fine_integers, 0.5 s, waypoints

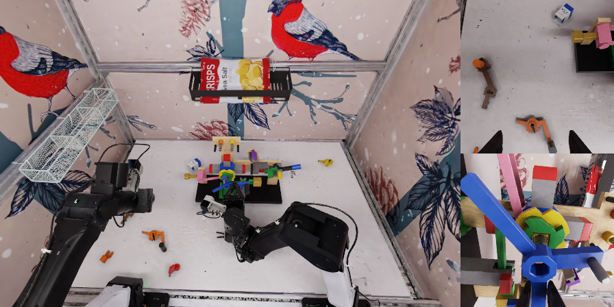R 344 6 152, 100 0 0, 0 7 100, 14. L 249 293 216, 60 -1 -80, 0 -100 1, 59. Camera -120 -6 802, 70 4 -72, 3 -100 -2
34431,604,15197,11523,12415,11559,1376,24948,29325,21578,29707,34,9987,5944

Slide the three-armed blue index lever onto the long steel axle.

35281,711,15341,11542,12368,11612,0,24947,29327,21576,29705,17,9980,5978
